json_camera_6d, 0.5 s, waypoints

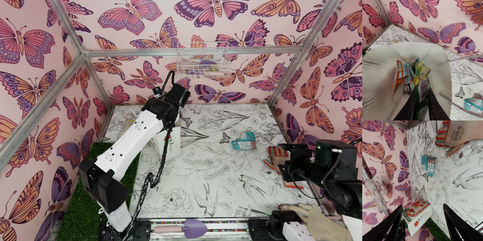R 368 129 562, -4 -13 99, 7 99 13, 78. L -66 -29 688, -17 -6 98, 90 -42 13, 19. Camera 798, -1 -64 -77
{"right": {"position": [0.368, 0.129, 0.562], "rotation": [0.997, -0.071, 0.034, 0.066, 0.989, 0.133], "gripper": 0.078}, "left": {"position": [-0.066, -0.029, 0.688], "rotation": [-0.402, -0.907, -0.126, 0.900, -0.417, 0.130], "gripper": 0.019}}

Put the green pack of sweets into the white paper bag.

{"right": {"position": [0.367, 0.135, 0.563], "rotation": [0.997, -0.060, 0.053, 0.054, 0.992, 0.113], "gripper": 0.079}, "left": {"position": [-0.063, -0.034, 0.689], "rotation": [-0.416, -0.895, -0.158, 0.895, -0.434, 0.100], "gripper": 0.042}}
